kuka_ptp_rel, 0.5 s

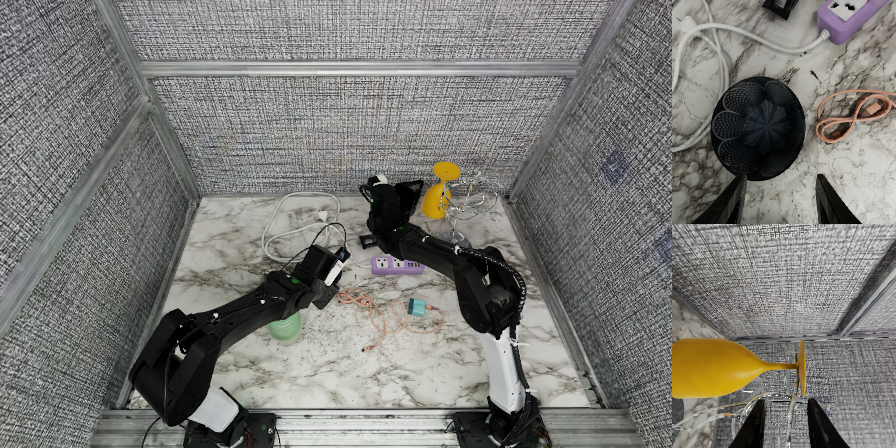R joints 32 125 94 23 72 -78, 542 -162 244, 75 -66 -4, -1 -8 100, 31. L joints -36 87 54 -21 -10 12, 324 101 107, 56 -19 -81, -63 -73 -26, 50. Camera -122 64 893, 64 0 -77, 0 -100 0

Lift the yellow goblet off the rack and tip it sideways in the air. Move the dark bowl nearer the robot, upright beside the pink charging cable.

R: PTP_REL {A1 -0.95, A2 2.98, A3 3.81, A4 5.44, A5 -0.25, A6 -7.87}
R: GRIP(30.3)
L: PTP_REL {A1 -2.00, A2 1.42, A3 0.58, A4 0.13, A5 -0.58, A6 -0.63}
L: GRIP(48.5)
